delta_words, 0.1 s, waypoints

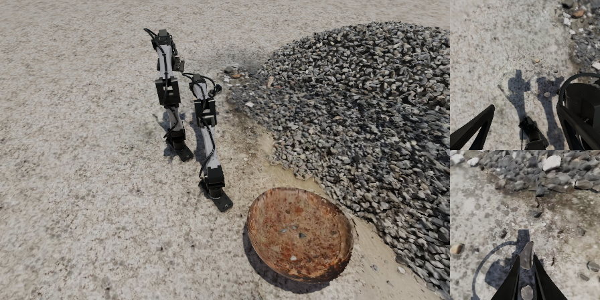R -76 1001 1244, 40 83 39, 62 7 -78, 18. L -280 772 1251, 3 88 48, 100 0 -6, 92. Camera 1087, 0 75 66, 100 0 0

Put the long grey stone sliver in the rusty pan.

R right 19 up 12 near 38 tipnear 1 close 6 L near 1 tipaway 0
